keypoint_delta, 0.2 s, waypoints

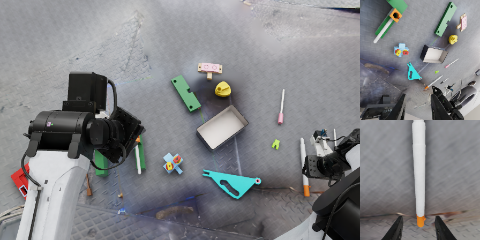R 433 817 131, 0 100 -3, 99 -1 -11, 44. L -101 557 175, 35 90 25, 51 -41 76, 35. Camera 875, 0 93 36, 100 0 0

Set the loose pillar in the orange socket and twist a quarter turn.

R500500499505500501496500503 L500501501502498502498501496
